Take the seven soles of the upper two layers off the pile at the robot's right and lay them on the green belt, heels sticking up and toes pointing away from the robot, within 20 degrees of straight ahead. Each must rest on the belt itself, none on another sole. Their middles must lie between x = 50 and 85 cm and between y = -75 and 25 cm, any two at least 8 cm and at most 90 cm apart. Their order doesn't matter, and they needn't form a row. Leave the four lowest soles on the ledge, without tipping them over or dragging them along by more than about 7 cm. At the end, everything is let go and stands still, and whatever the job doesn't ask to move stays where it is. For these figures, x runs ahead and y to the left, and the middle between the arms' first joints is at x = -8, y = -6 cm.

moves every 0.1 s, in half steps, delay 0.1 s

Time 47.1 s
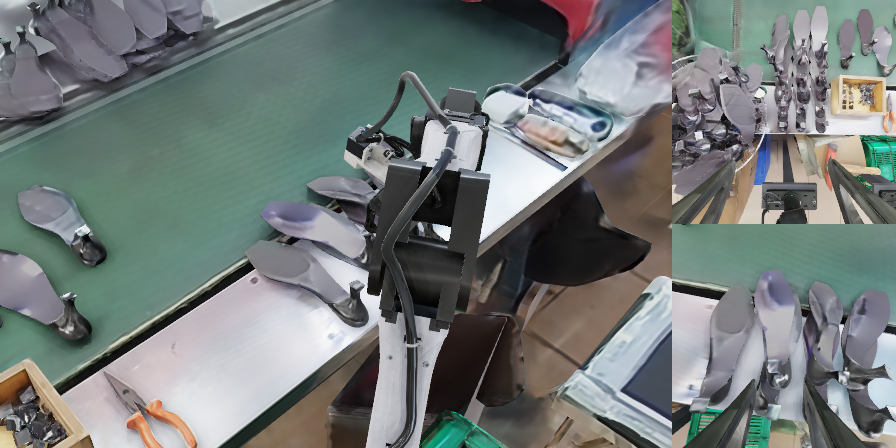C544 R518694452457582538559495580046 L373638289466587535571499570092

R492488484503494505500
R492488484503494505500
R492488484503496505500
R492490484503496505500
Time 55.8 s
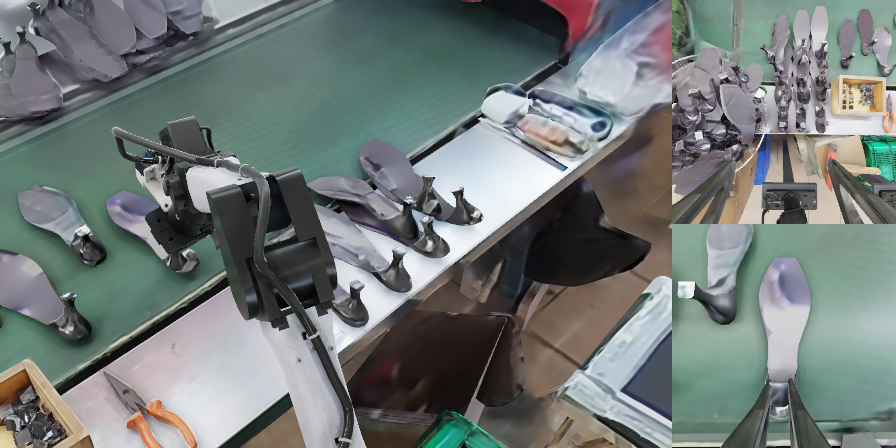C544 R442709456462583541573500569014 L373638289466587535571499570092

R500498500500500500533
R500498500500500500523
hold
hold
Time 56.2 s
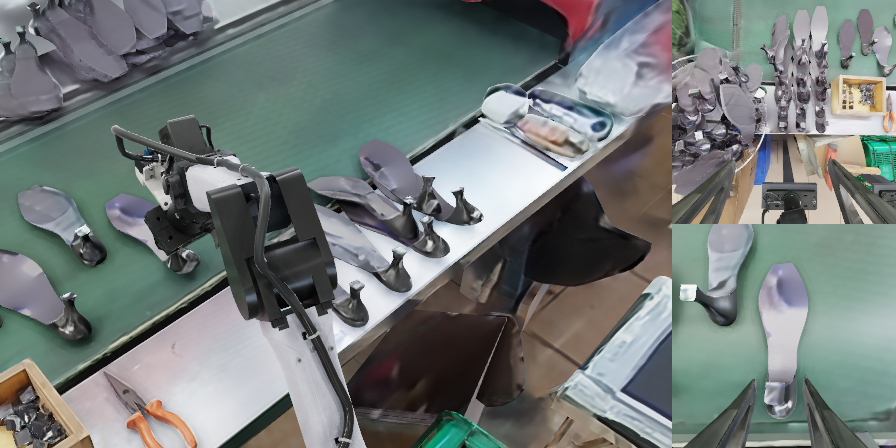C544 R441708456461583541573500568045 L373638289466587535571499570092

hold
R505482493501502502500
R512462487504502503500
R529422477509502504500
R545380469512502505500
R592374483513498503500
R636396499508494498500
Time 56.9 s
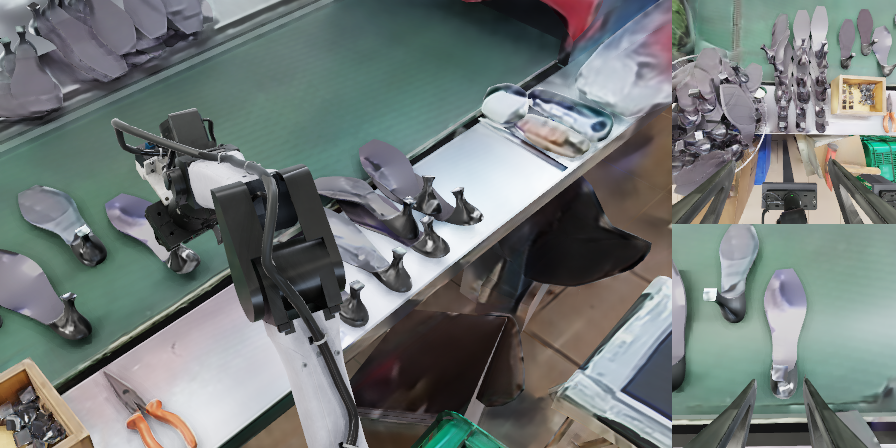C544 R444699453460581543573499568045 L373638289466587535571499570092

R675450511499492494500
R682490514493488490500
R666494515495482494500
R653480524502476499500
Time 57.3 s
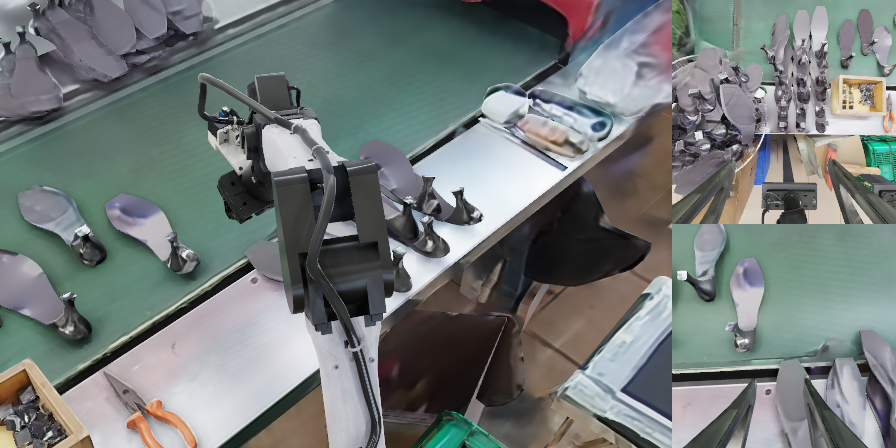C544 R477690456465584541575499566045 L373638289466587535571499570092

R651486529504476504500
R654504526503476505500
R650514523504482504500
R645514526509488504500
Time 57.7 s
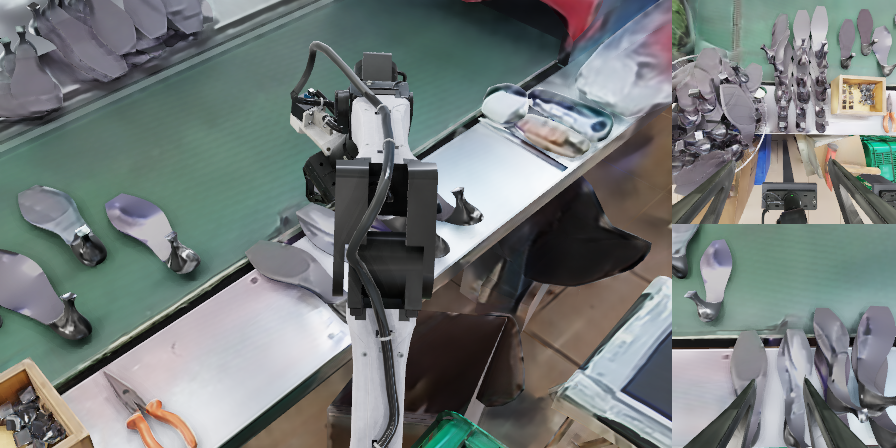C544 R501688461463584540573500568045 L373638289466587535571499570092

R624516520509494504500
R607516518509500504500
R579520510504500504500
R559518506503502505500
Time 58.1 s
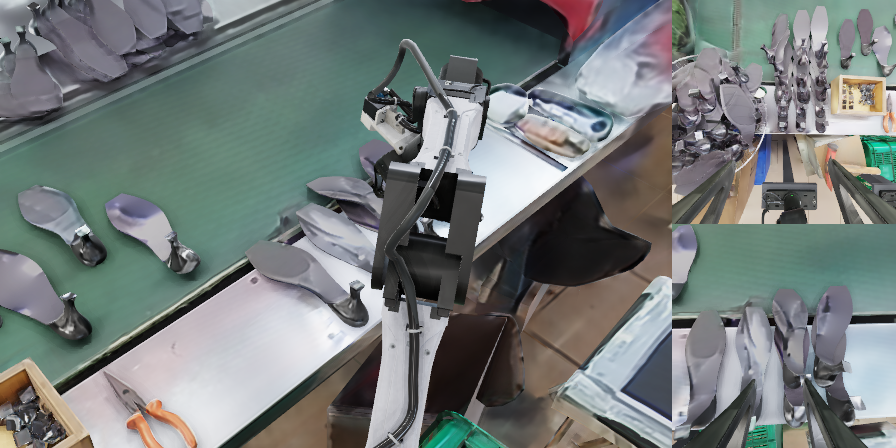C544 R524689465464582544575498566045 L373638289466587535571499570092

R540516504
R532514502502500504500
R524514499
R519514497
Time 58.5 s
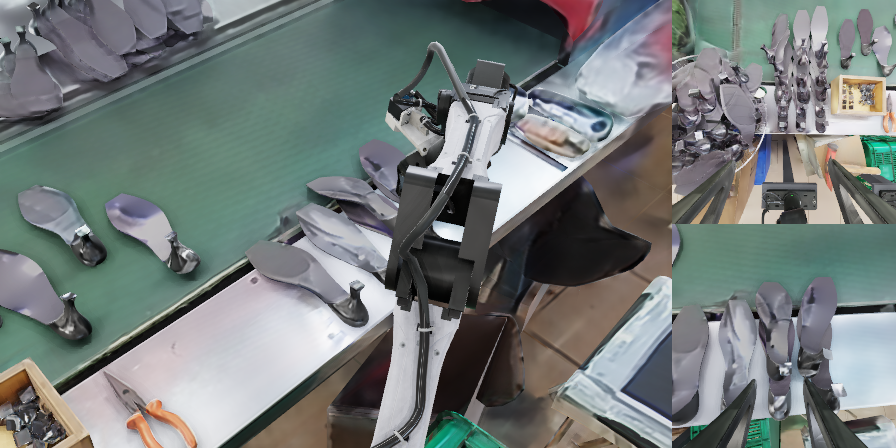C544 R531691467465582546577497563045 L373638289466587535571499570092

R513514498
R508512498
R505510497
R505510497
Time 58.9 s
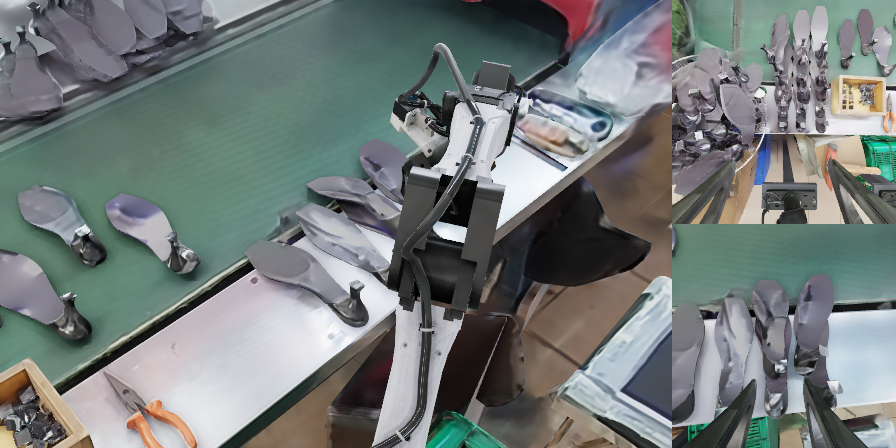C544 R533691467466581547577497563045 L373638289466587535571499570092

R504510496
R504512496
R502510495
R501506497
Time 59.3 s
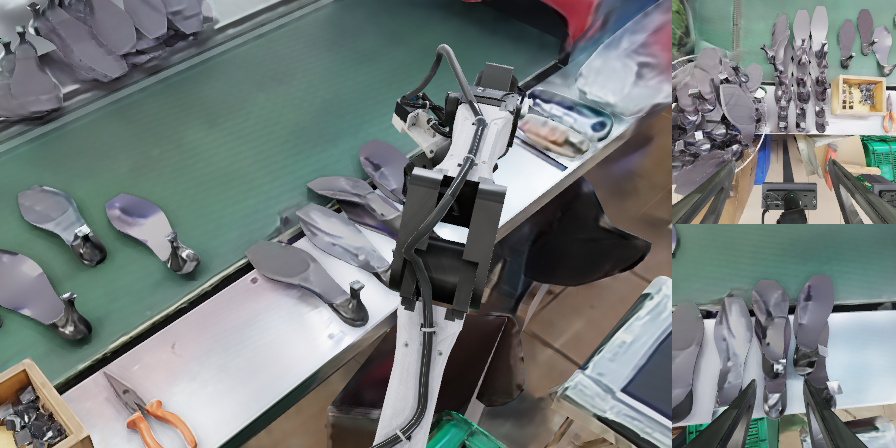C544 R533692467464581546577497564045 L373638289466587535571499570092

hold
hold
hold
hold
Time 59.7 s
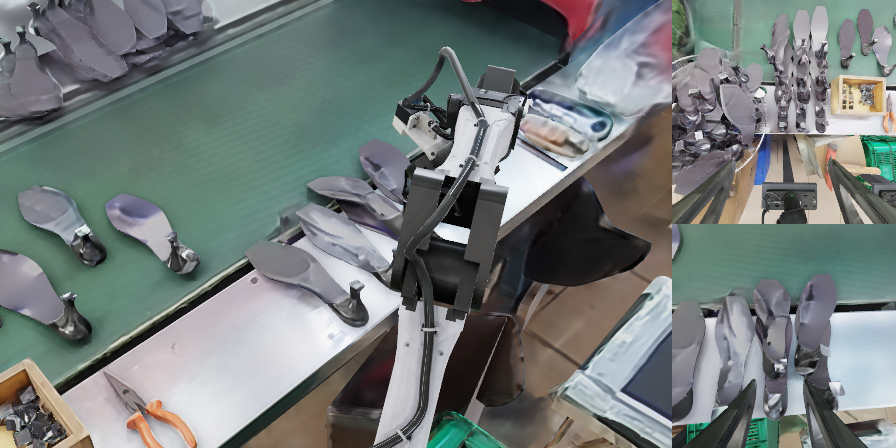C544 R533692467463581546576498565045 L373638289466587535571499570092

hold
R494520505498500501494
R486538512495498503494
R478556518494496501493
R474562520492496502500
R473546518496496502500
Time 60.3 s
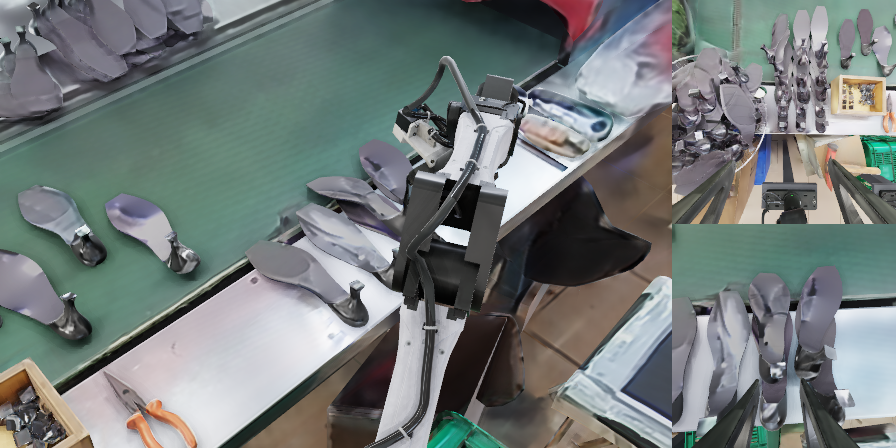C544 R533699468462582544576501565038 L373638289466587535571499570092

R474526515
R479506513
R486500507
R487500504
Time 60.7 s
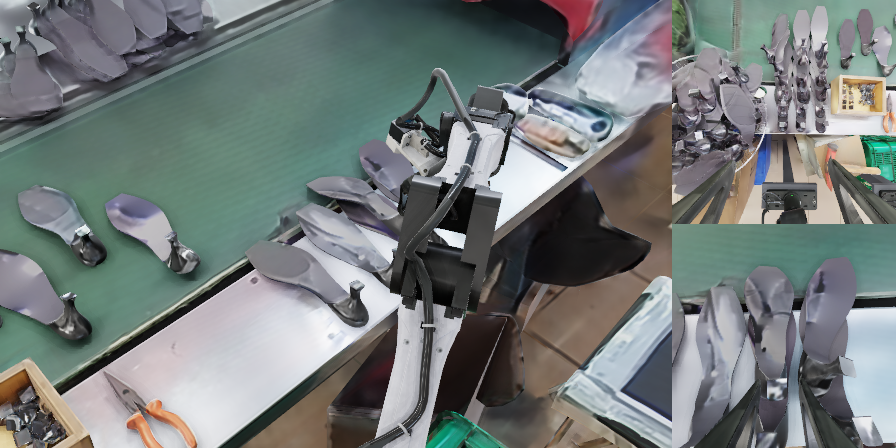C544 R532703470461582542575501566037 L373638289466587535571499570092

R487502504
R487502504
R487500504
R487502502
R492502502
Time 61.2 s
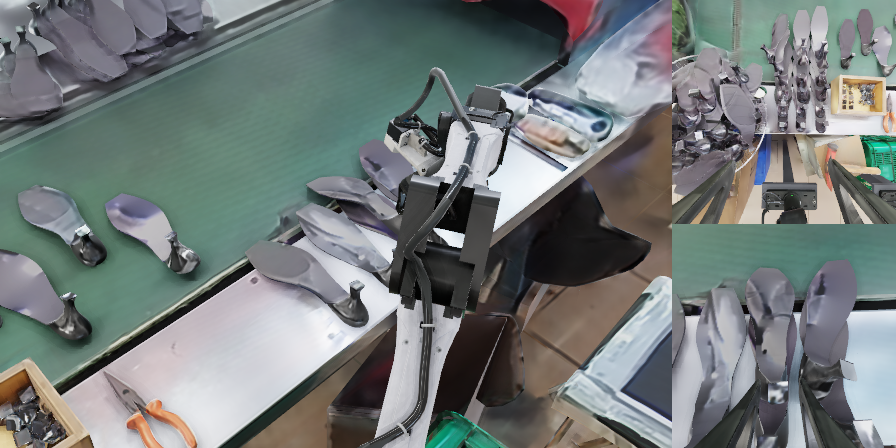C544 R530703470461582543574501567037 L373638289466587535571499570092

R497502499
R501502497
R501502497
R501502497
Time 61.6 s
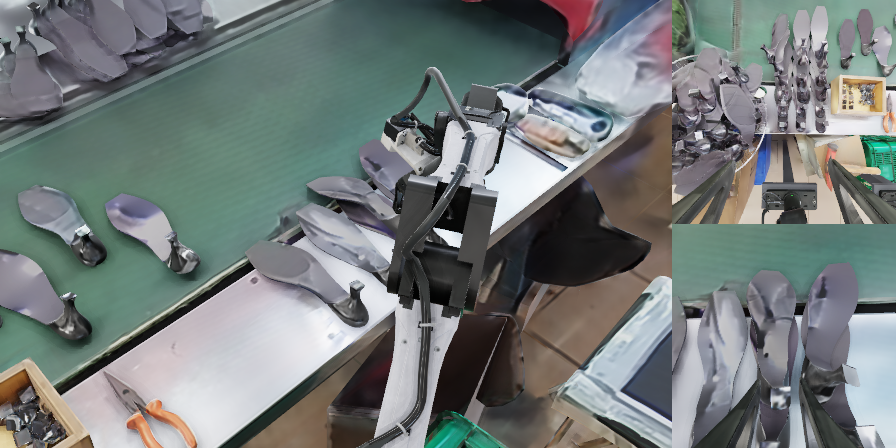C544 R530703471461582543575501566037 L373638289466587535571499570092

hold
hold
R501502497
R501502497
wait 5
